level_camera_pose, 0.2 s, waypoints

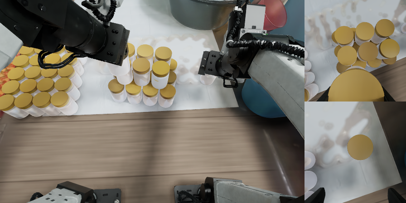R 222 397 326, 15 84 52, 97 -2 -26, 81. L -84 263 271, 18 82 54, 95 -1 -31, 55. Camera 550, 2 89 46, 100 -2 0
R555599331515584552597498474081 L479566318518582554595499469055

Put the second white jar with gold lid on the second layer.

R559605338519583553594500467082 L484560331518579558595501469042
